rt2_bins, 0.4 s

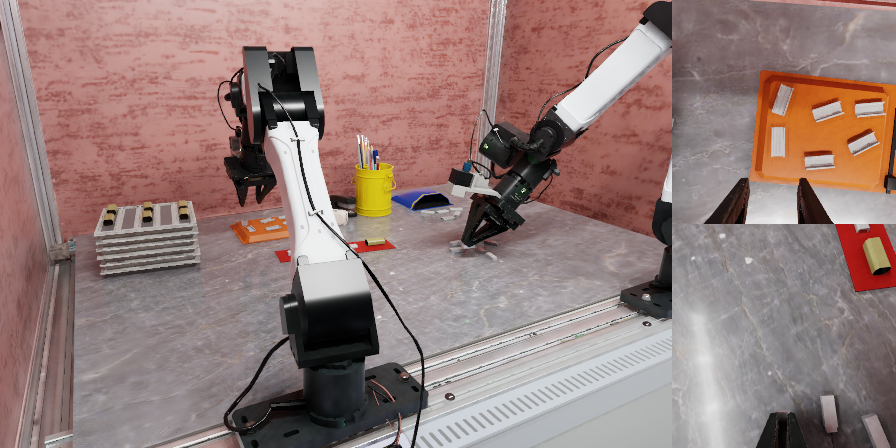R 277 -117 41, 18 61 -77, 96 -30 0, 9. L 569 218 87, 42 1 -91, 4 -100 0, 35. Camera -370 485 360, 85 -42 -32, -44 -90 0

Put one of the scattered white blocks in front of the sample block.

0 128 128 136 128 128 128 246 128 128 128 128 128 128 161
